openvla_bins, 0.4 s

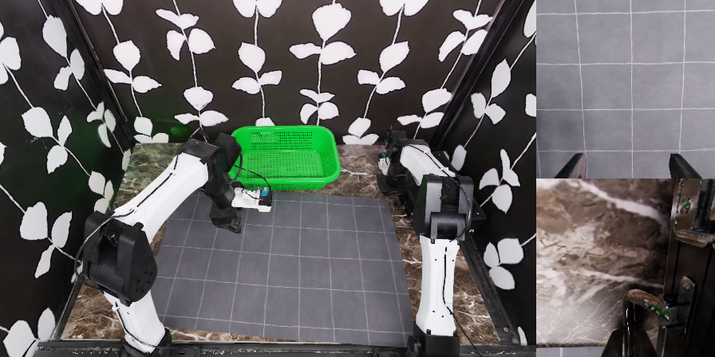R 414 52 1045, 18 54 82, 97 -22 -7, 9. L -75 104 806, 30 63 71, -9 76 -64, 64. Camera 860, 0 -63 -77

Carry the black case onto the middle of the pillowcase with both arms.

125 102 106 134 113 139 0 128 128 128 128 128 128 178
